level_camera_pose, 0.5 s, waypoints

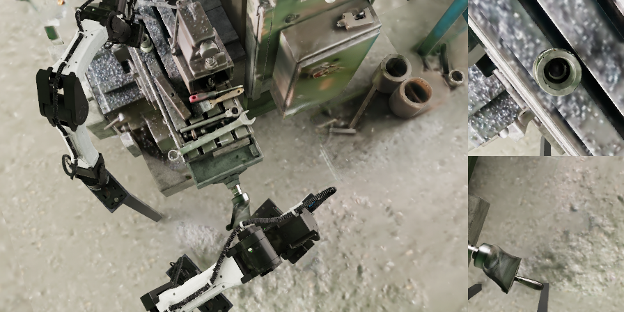R 122 985 95, 32 89 33, 70 2 -71, 94. L -322 1153 691, 9 93 35, 97 -1 -23, 58. Camera 1290, 0 97 26, 100 0 0
R531746274532589533570502429094 L419788423509593535597499477058

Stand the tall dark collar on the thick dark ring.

L419789423509593535597500477058
